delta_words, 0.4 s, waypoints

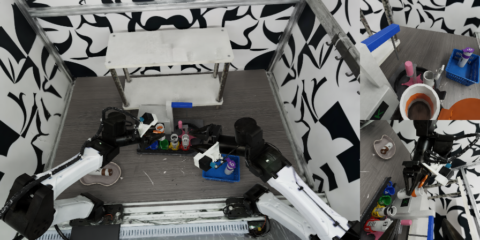R 31 637 317, -91 30 30, -13 -87 48, 56. L -92 735 403, 86 35 37, 39 0 -92, 32. Camera 933, -2 85 53, 100 2 0

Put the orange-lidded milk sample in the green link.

R right 98 down 98 near 12 tipnear 29 cw 24 tipright 16 open 1 L right 1 down 44 away 21 tipaway 1 ccw 9 tipright 2 close 14
